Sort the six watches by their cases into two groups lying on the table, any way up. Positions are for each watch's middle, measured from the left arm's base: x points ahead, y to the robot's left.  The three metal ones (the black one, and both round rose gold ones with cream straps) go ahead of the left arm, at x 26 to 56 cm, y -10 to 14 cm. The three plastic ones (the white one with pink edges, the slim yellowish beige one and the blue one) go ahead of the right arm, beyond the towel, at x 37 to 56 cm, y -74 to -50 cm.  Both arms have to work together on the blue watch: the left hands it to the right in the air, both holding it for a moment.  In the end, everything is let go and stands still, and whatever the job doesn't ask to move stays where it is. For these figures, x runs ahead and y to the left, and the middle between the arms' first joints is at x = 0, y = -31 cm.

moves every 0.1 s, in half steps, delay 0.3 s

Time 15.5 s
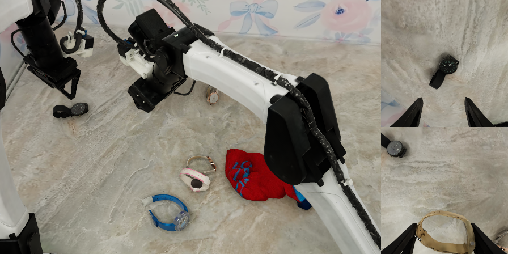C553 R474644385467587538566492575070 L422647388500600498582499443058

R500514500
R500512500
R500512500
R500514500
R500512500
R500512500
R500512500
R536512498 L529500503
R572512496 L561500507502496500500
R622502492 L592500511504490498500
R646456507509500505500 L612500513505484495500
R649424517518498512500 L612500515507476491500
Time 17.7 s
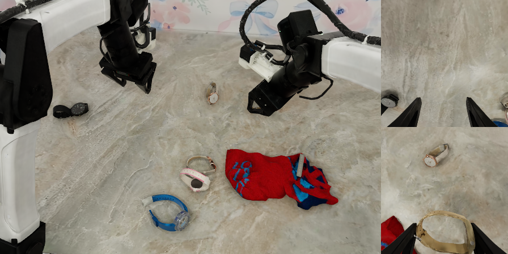C553 R546647383472589537570493571070 L470648392512599508593492463062

R643486467500484500500 L613498521508462481500
R641484467498484500500 L613496521506464483500
R640482474498484500500 L615496523506468483500
R637498480498484502500 L607496522505474487500
R634526474495484505500 L596500515501478494500
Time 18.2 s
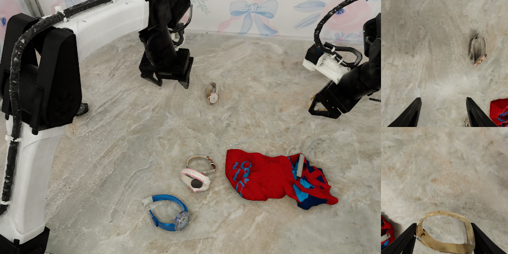C553 R581646379474589537571492570070 L493649394519597515597484479062

R591574469493484505500 L557500509500484498500
R551604474493486507500 L522504499498488502500
R510592483497486506500 L493506491496490504500
R487574493499488506500 L488502499498490504500
R488544499503492506500 L490500503500492504500
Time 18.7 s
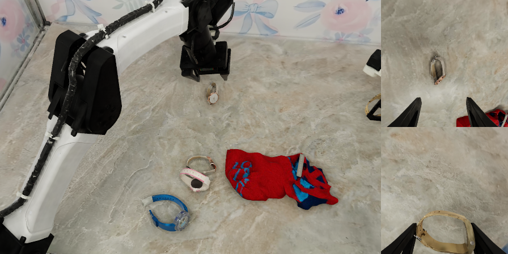C553 R611653377475590537570490571070 L512648397525595518596477486062

R488530501502494504500 L490500503500492504500
R488520499501496506500 L492500503502494502500
R487516493497496506500 L495500505
R485512490497498508500 L496498502
R485510490495498509500 L501490506
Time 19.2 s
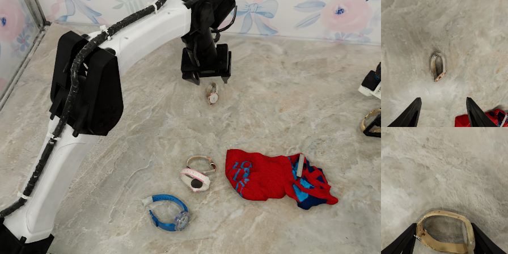C553 R611662377474590536567489574070 L511649396523596518597478489062

R484510488495498509500 L503488506
R484510488495498509500 L500488504
R486510487495498507500 L500488502
R488508487495498505500 L500488500
R491506491495498505500 L500486502
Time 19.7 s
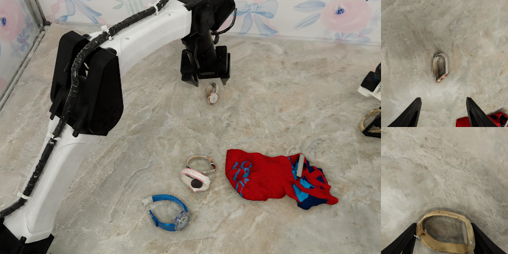C553 R611663378474589537566489574070 L511650397522596518597479491062

R495502495 L500486500
L500490500
L500496500
hold
L500504500
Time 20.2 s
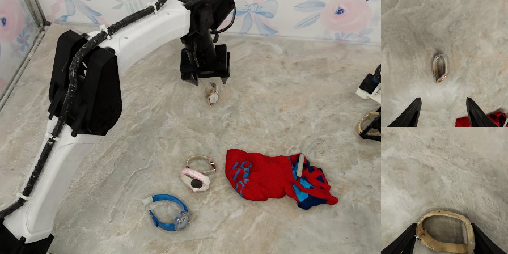C553 R609664376470589535566493575070 L511649397523595519597479491062

L500504498
L502504498
L502504498
hold
hold
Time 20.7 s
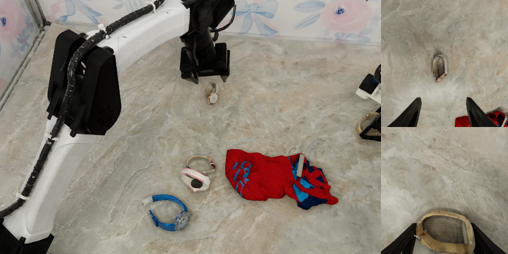C553 R609664376470589534566494575070 L511648397523595520597478491062

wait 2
R502500502502502498519 L503538510496502504500
R502500502502502498519 L504572520493504507500
R506466497502502498513 L509594523493504507500
R507432493 L506614519491504509500
R511398491 L503600510493502507500
R511368493 L507574511
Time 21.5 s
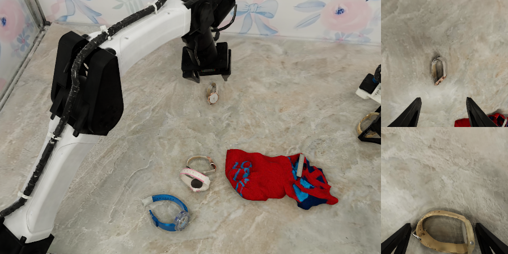C553 R609664376470589534566494575088 L512652400523595520597479490062

R511388491505500495500 L507548509
R505424487 L505538507
R498464482 L500540502
R496480486 L498540498496502504500
R501478492 L498542498495502505494
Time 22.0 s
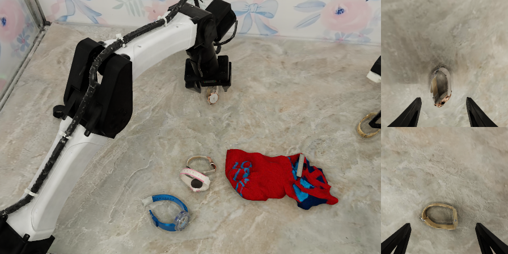C553 R611650377470589535566492575088 L513660401522596519597479490062

R502478496 L498542496495502505494
R504478498 L498534496495502505488
R504480500 L498518498498502502488
R504486500 L500502500500502500488
R502494500 L500494502502500500488
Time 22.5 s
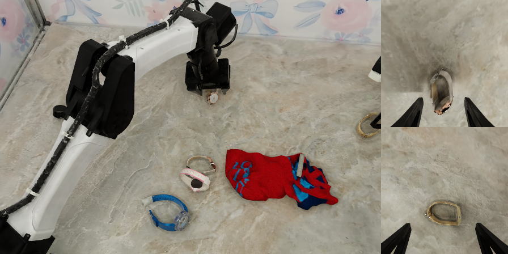C553 R610649375470589533566495575088 L513665401520596516598481490053

L500494500500500500488
L500494500500500500488
L500494500500500500488
L500494500500500500494
L500494500500500500494
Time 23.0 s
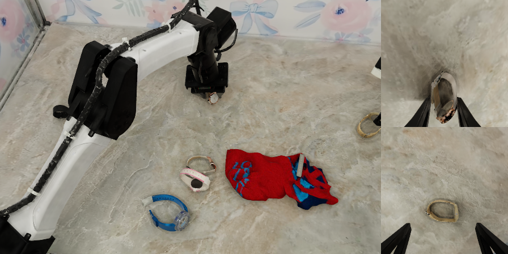C553 R610647375471589535566492575088 L513666401520597516598481490035

L500472502502500500494
L500450502502500500504
L494420501505500495500
L486404498507500495500
L467414490506500497500
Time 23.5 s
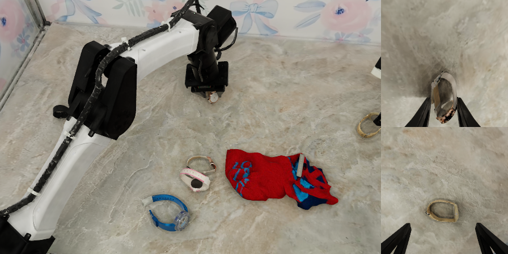C553 R610647375471589535566492575088 L513663401521596517598481489035

L459402491507500495500
L467418496509500493500
L484440500507500493500
L498468498505500495500
L505484495
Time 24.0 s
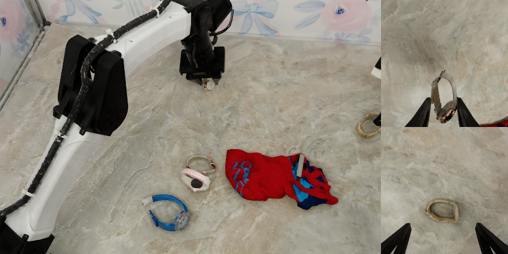C553 R610647375471589535566493575088 L508650401522595520597480489035

L505484495
L506482497
L508478499504502496500
L508476499504502496500
L506480499
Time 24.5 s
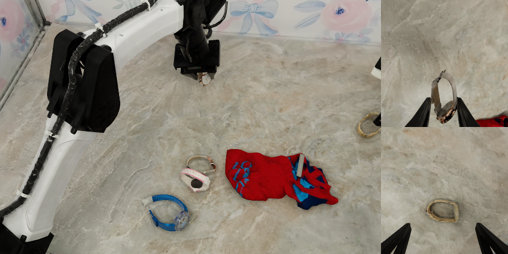C553 R610647375471589535566492575088 L507649401522595520597480490035

L504486500
L502492502
hold
hold
hold
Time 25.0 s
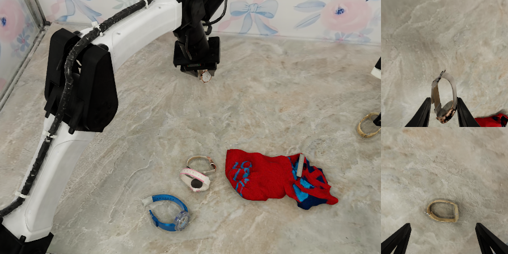C553 R610647375471589535566492575088 L507646401523595522597479489035

hold
hold
L498506498
L498508498
L498508498
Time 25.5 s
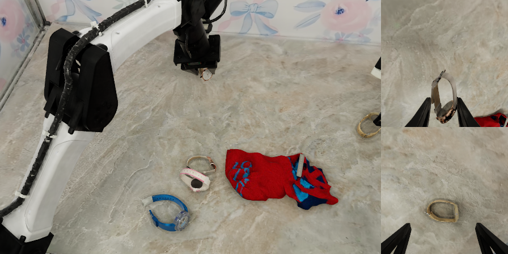C553 R610647375471589535566492575088 L507645402524594523597478489035

R464500488 L467508494
R429498476498498498500 L433508492
R384492459495496493494 L388504487498500502500
R357472462500492486494 L359484500502498500500
R349468463500492480488 L350474507508498497500
R356474460495494478491 L352480505506502497500
R360484460491496477490 L356492495504504500500
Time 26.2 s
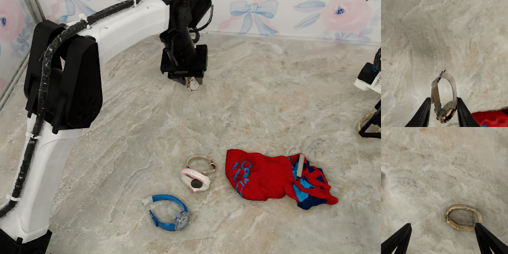C553 R594649367470591528562496579083 L493649397520597516598481490035

R364492453489498475494 L358502490500508502500
R363492449487500475491 L363526486498508502500
R363490445487500475494 L367546485498508502500
R365490443485502476492 L410578486500508500500
R365484445485502476494 L449598492502508500500
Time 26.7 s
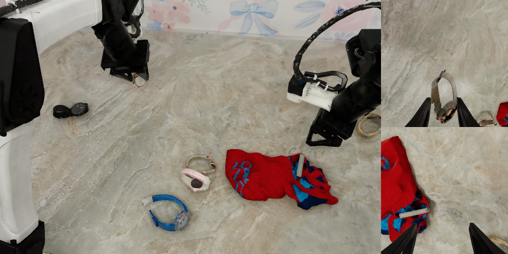C553 R563647359478595521550493586068 L464646397520596518598481493035

R362484454485502476491 L486580502506508497500
R361492452483502476494 L505560509508508497500
R365500445481502476492 L508546513506504497500
R366498441483504478494 L505548505
R381496447488506481493 L502546496
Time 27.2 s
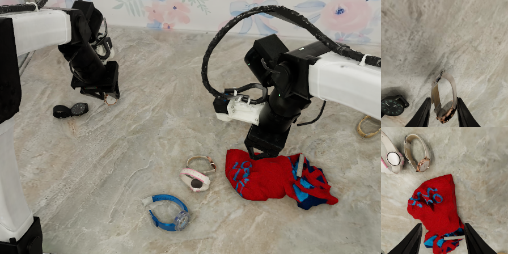C553 R527645347491599510538494592054 L448659394519597516598482491035

R398496451492508485500 L501542492
R448498468495510489500 L503536490494500499500
R486500484495512491500 L503534490494500499500
R507500495497510492500 L500534486494500499500
R508498503499508494500 L500534486492500499500
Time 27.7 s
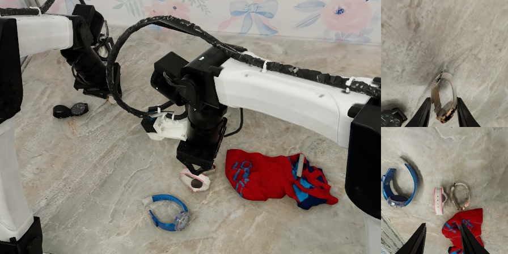C553 R499644336497600503534498594045 L448661397519596520598482490035

R505498505500506496500 L500528486492500499500
R503498506 L501516494
R501500506 L500504496
R502502504 L500500500
hold
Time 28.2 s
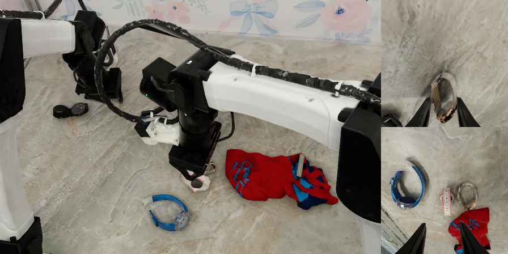C553 R500644335500600501538499593045 L449666395520597517598482490035

hold
hold
hold
hold
R500528502502494500500 L500498500500500500519
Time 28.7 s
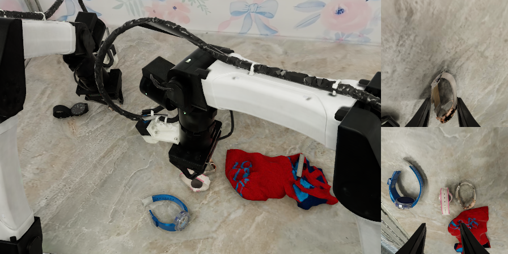C553 R501644336501600501538498592045 L449666395520597517598481490035

R502554504502488500500 L500498500500500500519
R502568504500490500500 L498464498500500500513
R500568504500492500500 L496432496
R495554507502494504500 L496398496
R493542505502494504500 L494370501
R495528505502496504500 L494390499506500499500
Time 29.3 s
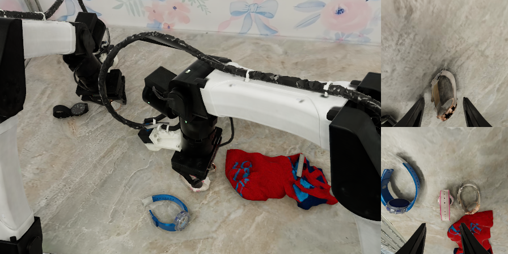C553 R502652336503600500536499593045 L449665394520597514598481491053

R494518503 L493426493
R500514500 L492464487
R502512498 L493480491
R504512496500496500494 L494478499
R504510496500496500494 L494478501
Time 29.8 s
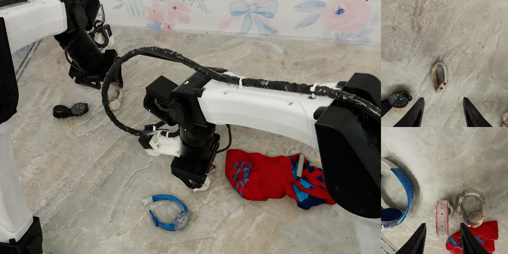C553 R501656336501600502536498593045 L449651395520596517598481490053

R502508498500496500488 L495478505
R498500500500498502488 L497478506506500499500
R498498500502498502488 L497482506506500499500
R500498500500500500488 L500488504
R500498500500500500488 L500496502
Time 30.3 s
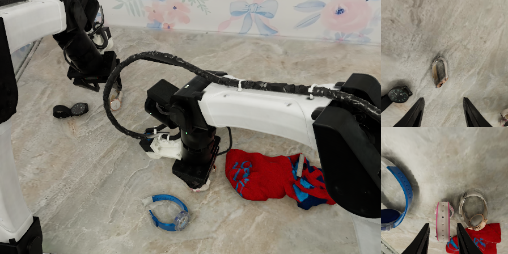C553 R501657336501600502535498594029 L448650393520597515598481490053

R500496500500500500489
R500496500500500500491
R500496500500500500492
R500496500500500500495
R500496500500500500495
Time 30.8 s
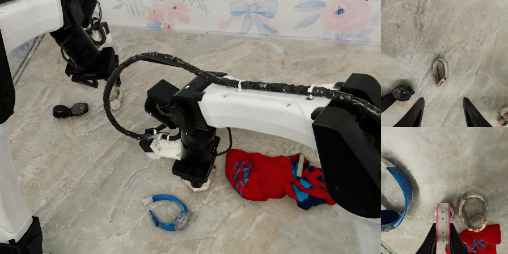C553 R501658336501600502534498594014 L448648394520597517598481490053

R500474500500500500504
R500450500
R504416504
R509392507
R525394509
